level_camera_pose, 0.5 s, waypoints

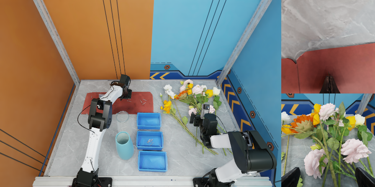R 370 817 499, 14 41 90, 99 -6 -13, 94. L -115 883 700, 5 89 46, 99 1 -13, 2. Camera 900, 0 77 63, 100 1 0
R593704375514541590599494487094 L471721425505589546599501487002

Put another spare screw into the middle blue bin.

L471705419503590543599502488000
